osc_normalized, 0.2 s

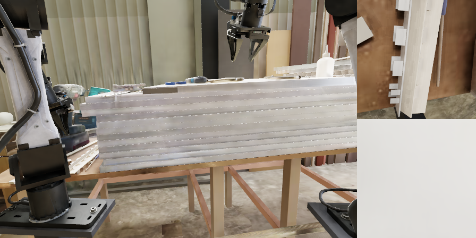R 332 -123 314, 37 15 -92, 36 -93 0, 57. L 203 419 121, 15 -24 -96, 19 -95 26, 13. Camera -305 11 253, 97 12 -20, 11 -99 -5

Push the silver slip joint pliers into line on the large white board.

[-0.068, 0.108, 0.001, 0.006, -0.007, 0.088, -0.20, 0.000, 0.000, 0.000, 0.000, 0.000, 0.000, 0.71]
